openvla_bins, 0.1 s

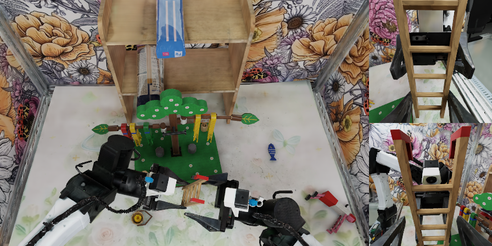R 21 161 613, -96 -27 -12, 20 -90 39, 77. L -4 170 652, 95 27 15, -20 91 -37, 49. Camera 926, 1 -53 -85

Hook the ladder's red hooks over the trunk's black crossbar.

128 128 128 128 128 128 179 128 128 128 128 128 128 119
